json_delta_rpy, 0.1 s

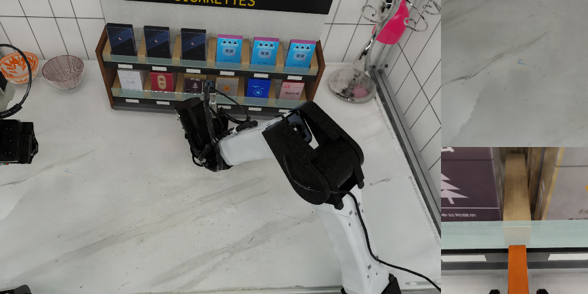R 495 -29 51, 89 -9 -44, -9 -100 0, 24. L 269 327 219, 49 0 -87, -1 -100 0, 71. Camera -120 3 742, 59 -7 -80, -5 -100 5

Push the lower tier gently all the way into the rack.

{"right": {"grip": 0.14}, "left": {"grip": 0.79}}
